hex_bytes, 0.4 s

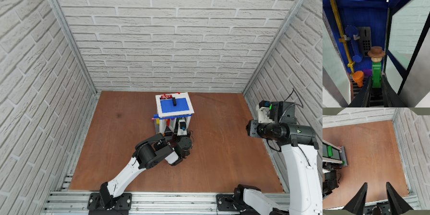R 411 605 364, 9 83 56, 99 0 -16, 40. L 113 807 518, -9 0 100, 100 -1 9, 19. Camera 897, 1 78 62, 100 -1 0

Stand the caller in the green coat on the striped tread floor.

8008008008008008008C38277FF7F67FD8157DA9E0
